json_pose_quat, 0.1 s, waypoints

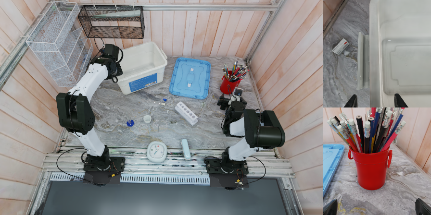R 355 -367 100, 93 -28 -21, -29 -96 2, 92. L 444 297 189, 56 26 -78, 43 -90 1, 43. Camera -193 0 880, 52 3 -86, 2 -100 -1
{"right": {"position": [0.355, -0.367, 0.100], "rotation": [0.098, 0.771, -0.108, 0.620], "gripper": 0.092}, "left": {"position": [0.444, 0.297, 0.189], "rotation": [0.069, -0.921, -0.208, -0.322], "gripper": 0.043}}

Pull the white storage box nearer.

{"left": {"position": [0.451, 0.301, 0.172], "rotation": [0.070, -0.923, -0.202, -0.319]}}
